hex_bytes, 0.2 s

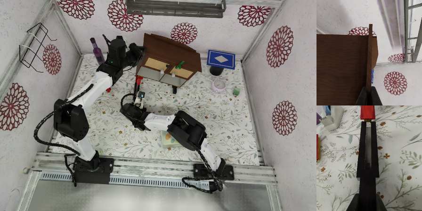R -124 889 470, -18 56 81, 92 38 -5, 20. L -61 624 633, 59 26 76, 40 -92 0, 6. Camera 935, 1 89 46, 100 -1 0

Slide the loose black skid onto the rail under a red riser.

8417C585A80A822832EF38008167FD7F77FD816FFF
